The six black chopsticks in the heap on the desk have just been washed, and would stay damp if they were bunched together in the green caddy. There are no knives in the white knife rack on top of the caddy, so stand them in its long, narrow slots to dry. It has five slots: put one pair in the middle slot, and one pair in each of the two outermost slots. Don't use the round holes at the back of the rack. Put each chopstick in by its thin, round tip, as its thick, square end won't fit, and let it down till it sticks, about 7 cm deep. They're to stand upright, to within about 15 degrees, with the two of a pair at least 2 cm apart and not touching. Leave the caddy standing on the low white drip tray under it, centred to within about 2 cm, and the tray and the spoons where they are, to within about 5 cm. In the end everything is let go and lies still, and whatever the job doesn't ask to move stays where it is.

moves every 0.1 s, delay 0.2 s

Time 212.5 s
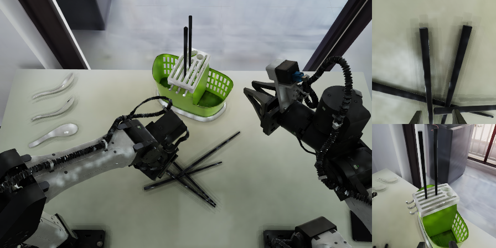C566 R534626332438527573576500565021 L488693310518598508562483577027

hold
hold
hold
hold
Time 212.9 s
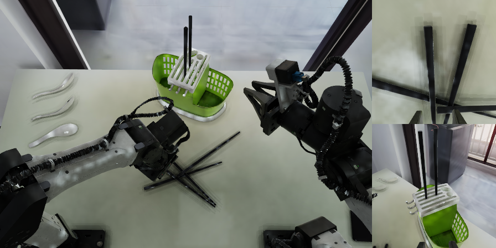C566 R534626332438527573576500565021 L488693309517598506562484577027

R494510498500495493507 L499492504506505499493
R490520496500490487507 L497483507512511499493
R486530494500486481505 L496474511517517498500
R482536493498483478500 L494467515522520497500
R479538491498480477500 L490466518524521498500
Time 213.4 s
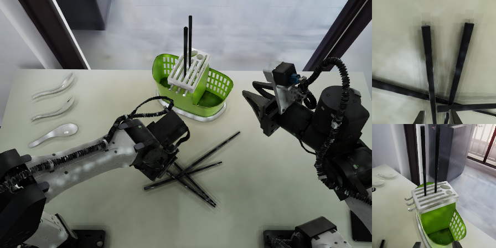C566 R534630332438531572574492567028 L488691310519598509566480572021

R479535489498479477500 L488470520524522500500
R478530487499478478500 L485474522524521501500
R479528487500477479500 L486474524525521501500
R480529487499477479500 L485472528526521500500
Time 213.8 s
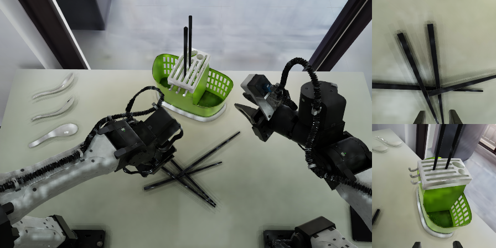C566 R532643331438549561560479577028 L488680313526594522578467552021

R481532487499478478500 L486469530527521499500
R482532486498478478500 L487468532528521499500
R484532487499479478500 L488468531528521499500
R488532489499480478500 L489467531528522499500
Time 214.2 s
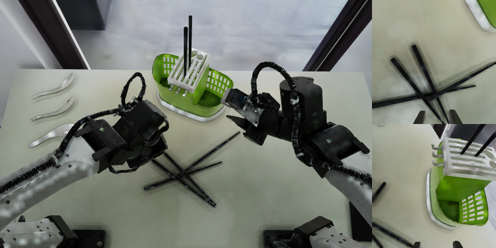C566 R527652328439563548538469587028 L484672319532589533586458530021

R489533490499480477500 L491466530528523498500
R490534490498480477500 L492465530528523497500
R491534489498480477500 L494464528528524497500
R492535489498481477500 L494463528528524497500
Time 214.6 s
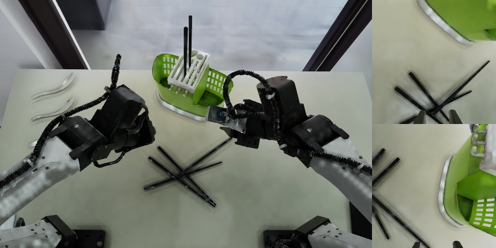C566 R525662326446575537514464592028 L479664327539581544589454505021

R493535488498481476500 L495462527529525497500
R494535489498481476500 L496460527530525496500
R496534489498481476500 L497456526531525496500
R497534489497481476500 L497454525532526495500
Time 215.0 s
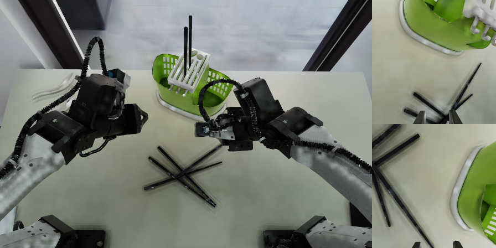C566 R522672324458586528489465593028 L475658334549573548587454481021

R498535489497481476500 L497451525533526495500
R498535489497481475500 L498447525534526495500
R499536488497481475500 L499445525535526495500
R500535487497481475500 L499447524535526496500
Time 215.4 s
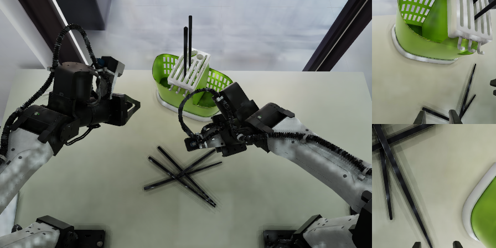C566 R521681323473594522466470589028 L471651340561562549579457457021

R501534487496481475500 L498452522535526497500
R503525489496487480500 L498454519534525497500
R504515491496492486500 L498455516534525497500
R506507491497496491500 L500461511529520497500
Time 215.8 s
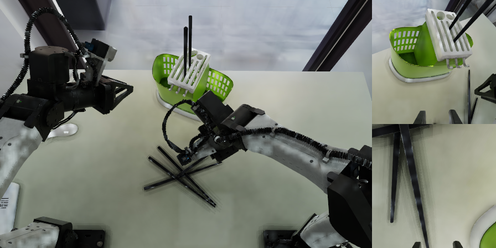C566 R519691322489598518446478582028 L469642346572550548567465435021

R504505491496497494500 L500463509528518497500
R503506490496497494500 L499466507526517498500
R503506490495498495500 L497467508525515498500
R502506491496498495500 L498471507522513498500
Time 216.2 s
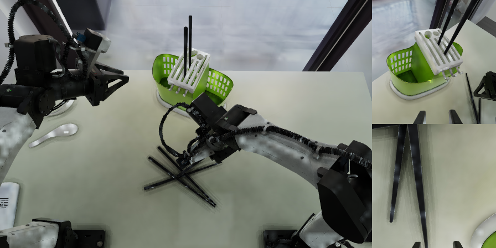C566 R520691322491598519444480580028 L468636348581540543555475420021

R502505493496499496500 L498474504520512498500
R502503495498500498500 L498476503520511498500
R501501498 L496476503520511498500
L496477503519511498500
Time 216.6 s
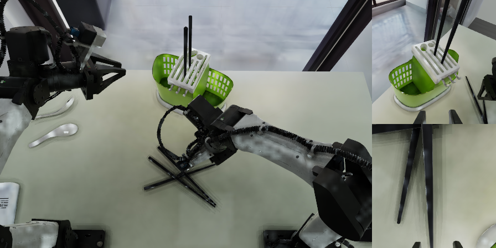C566 R521692320495599515442485580028 L467632350585534539547484413021

L496477503519511499500
L498481502515508499500
L499486499512506499500
L499489498509504499500
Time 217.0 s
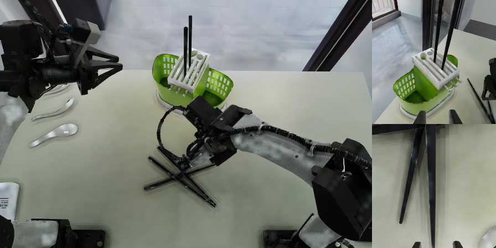C566 R521692320495599515442485580028 L466628351588529536540493409021

L498490499508503499500
L498490499507503499500
L498490499507503499500
L498491500506502499500
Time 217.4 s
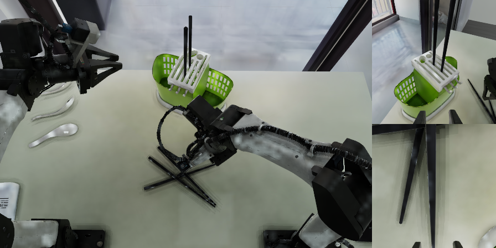C566 R521692320495599515442485580028 L466627351589528535538495408021

L499493501505501499500
L499494501504501499500
L500495501504500500500
L500496501
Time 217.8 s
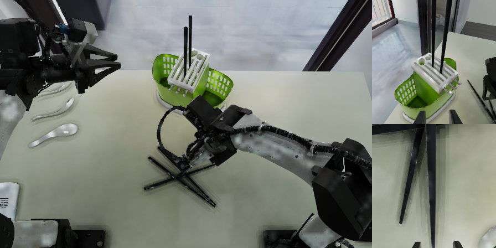C566 R521692320495599515442485580028 L466626350590526534536497407021

L500498501
hold
hold
hold
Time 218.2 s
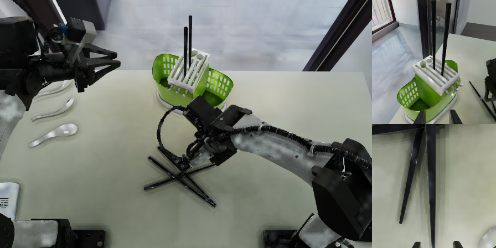C566 R521692320495599515442485580028 L466625351590525535536500407021

hold
R499510500497500498500
R498519501496500496500
R498525501494499494500
R497520502496499495500
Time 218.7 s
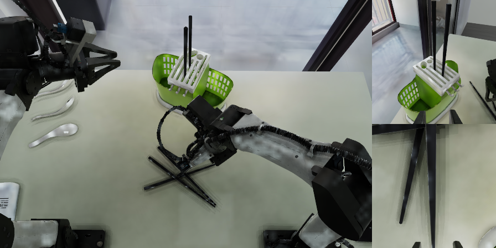C566 R521694320497599514442487580028 L466625351590525535536500407021

R494513504497499497500
R493508506
R494509506499500499500
R496510504498500498500
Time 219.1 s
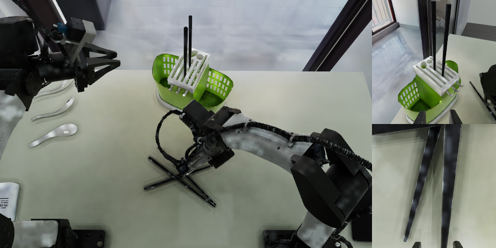C566 R521700319502600508441494580028 L466625351590525535536500407021

R495510504 L500502500
R495507505499500499500 L500502500
R495506505499500499500
R495507505499500499500
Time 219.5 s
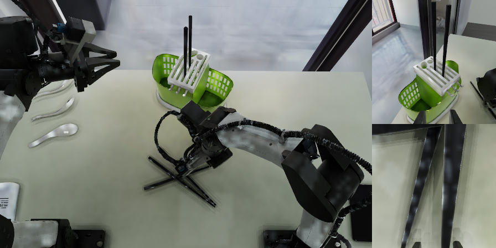C566 R522703319505600506441498581028 L466625351590525536537501407021

R495506505
R496504504
R496501504
R496501504
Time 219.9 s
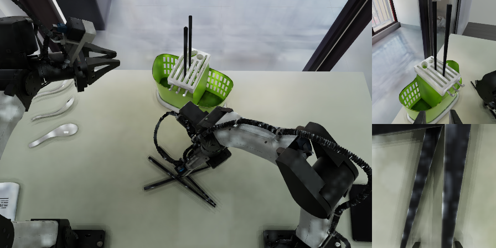C566 R521705319506600505441499581028 L466625351590525536537501407021

R496501504
R496501504
R496501503
R498501502
hold
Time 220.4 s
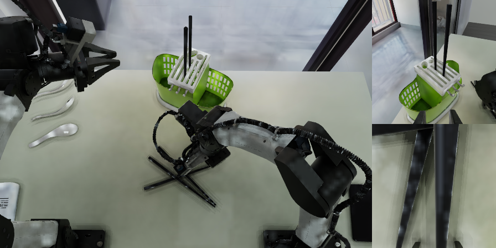C566 R520705320505600505441499581028 L466625351590525536537501407021

hold
hold
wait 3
R501501499500500499472
R501501499500500499472
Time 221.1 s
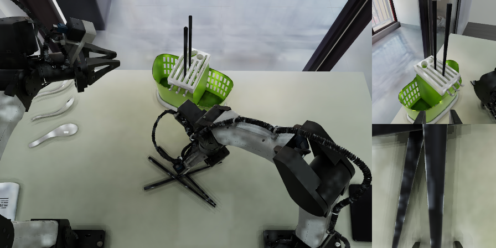C566 R520705320505600505441499581028 L466625351590525536537500407021

R500501500500500500489
R500501500500500500495
R500501500500500500495
R500501500500500500495
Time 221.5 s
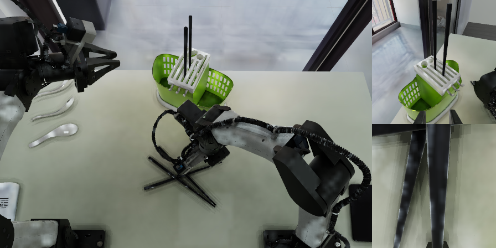C566 R520705320506600505441499581006 L466625351590525536537500407021

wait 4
R499494500501500502495
R499488500503500503495
R495470495503503511495
R491453489502506518495
R490438491502509525495
R490431497502511528495
R494435499500512528495
R500440501499513527495
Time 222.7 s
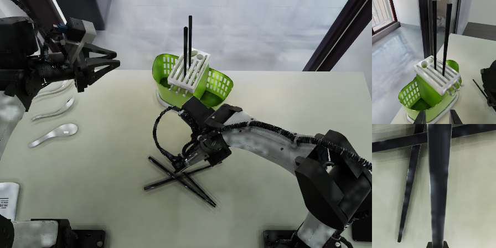C566 R516692319489599511446485583006 L466625351590525536537500407021

R502441502498512528495
R501439502499511529495
R501438503500511529495
R501438504500510530495
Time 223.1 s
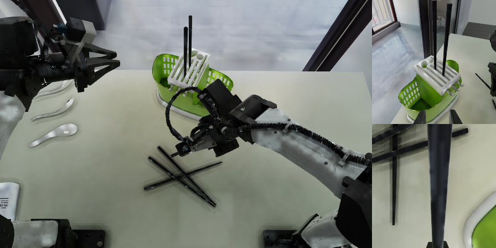C566 R517676323468593515463473589006 L466625351590525536537500407021

R500436507501510531495
R499433510503510532495
R498430513505510532495
R497427515506509533495
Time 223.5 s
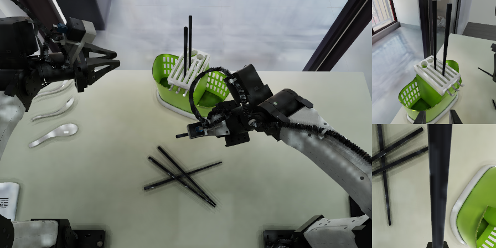C566 R519664326450584520481467593006 L466625351590525536537500407021

R498424518507510533495
R498421520509510534495
R499417522510510534495
R498429515510506527495
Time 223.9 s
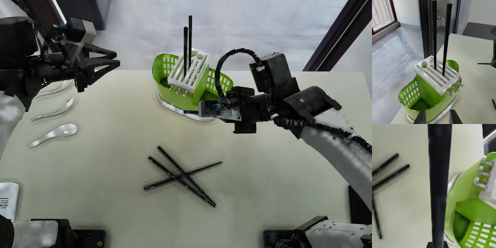C566 R520652332435571528502465594006 L466625351590525536537500407021

R499428515511506527495
R500426516511507528495
R504419521512509531495
R506417523512510532495
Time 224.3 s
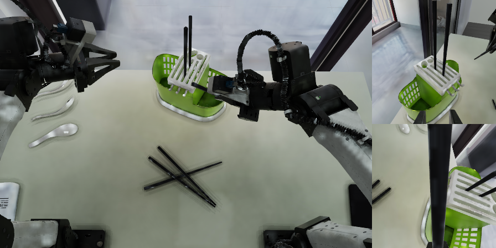C566 R520641338426556537519465592006 L466625351590525536537500407021

R506417522512511532495
R505419521511511532495
R505422522511511532495
R505430523508511531495
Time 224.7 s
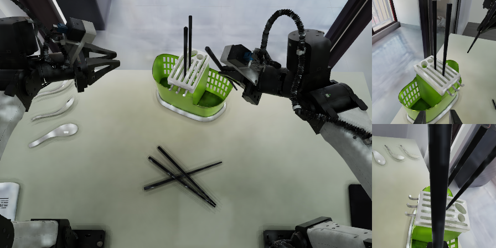C566 R521628348421537550541470586006 L466625351590525536537500407021

R505438526506511531495
R503452532502512529495
R502462537499513529495
R496475533499510521495
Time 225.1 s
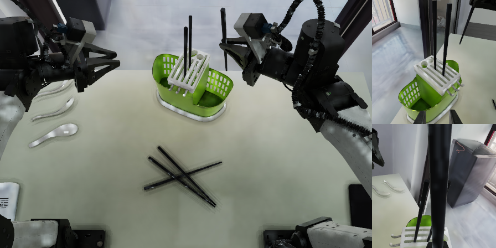C566 R520616356420516558556483581006 L466625351590525536537500407021

R491480524501506515495
R489480517504503510495
R488475511506501508495
R491470507508500507495
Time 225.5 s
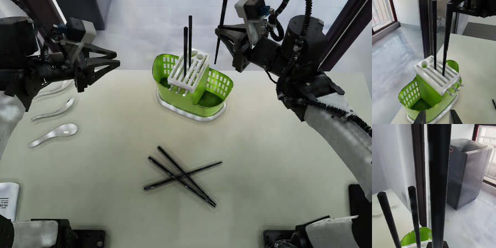C566 R517622367424514564564500577006 L466625351590525536537500407021

R496471504509500505495
R498473502509500504495
R500475501509501504495
R500475501508501504495
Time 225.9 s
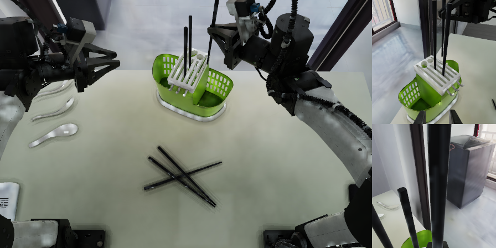C566 R515624369424515563564503577006 L466625351590525536537500407021

R500476500508501504495
R500478500508500503495
R500479500508500503495
R500478500508500503495
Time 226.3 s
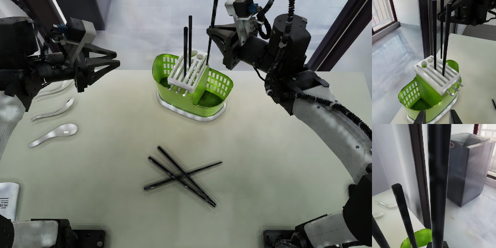C566 R514625370424515563564504576006 L466625351590525536537500407021

R500476499509500503495
R501474498509500504495
R501473498509500504495
R501473498509500504495
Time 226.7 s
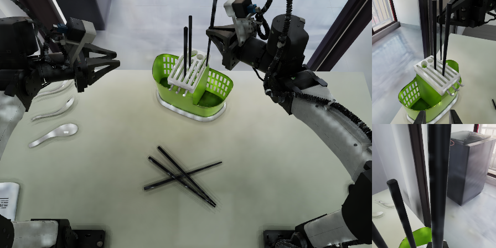C566 R514626370424516563564504576006 L466625351590525536537500407021

R501473498509500503495
R501475498508500503495
R501478497507500503495
R501481497506500502495
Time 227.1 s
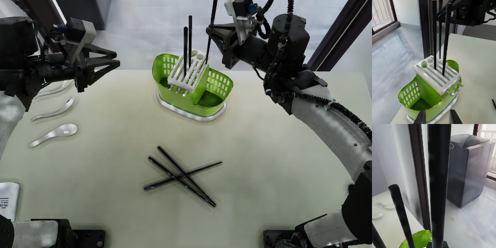C566 R514625371424513563564503576006 L466625351590525536537500407021

R501484497504500502495
R501488497
R501490496
R501492497
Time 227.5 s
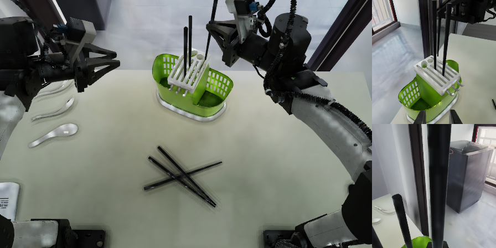C566 R514622371424510564564501577006 L466625351590525536537500407021

R501495497
hold
R500502500
R500503500
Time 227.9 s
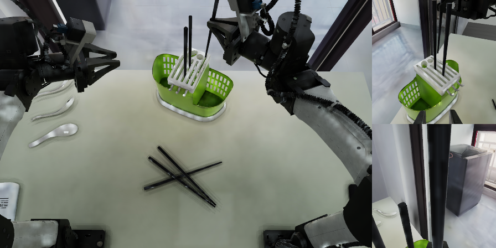C566 R514619370424508564564500577006 L466625351590525536537500407021

R500503500
R500503500
R500503500
R500503500
R500503500
R500503500
R500503500
R498507501
R497511501498500500495
R497514501
R497516501497500500495
R497519502497500499495
R497523502496500499495
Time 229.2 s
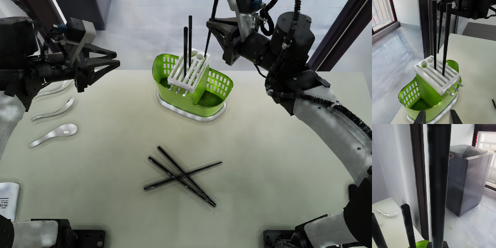C566 R514619370423508564564501577006 L466625351590525536537500407021

R497524503496500499495
R497523503496501499495
R498521504497501499495
R498520504497501499495
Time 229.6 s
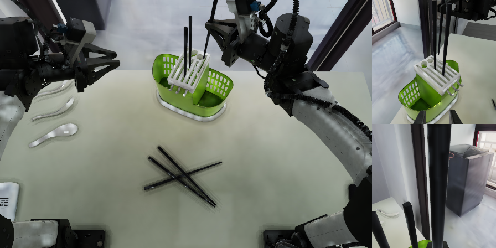C566 R513620369423508563564502577006 L466625351590525536537500407021

R499520505497501499495
R499520505497501499495
R499520505497501499495
R499519504497501499495
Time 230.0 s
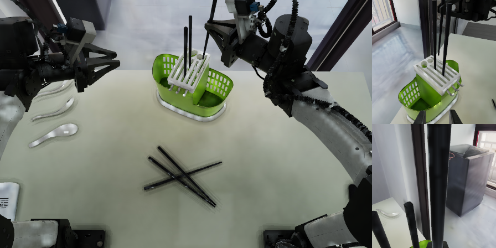C566 R513620369423508564564502577006 L466625351590525536537500407021

R499514504
R499510503
R499505502
hold
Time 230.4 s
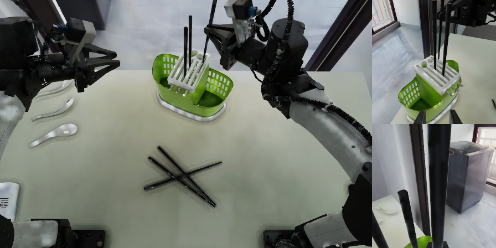C566 R513625370424510564565503576006 L466625351590525536537500407021

hold
hold
hold
hold
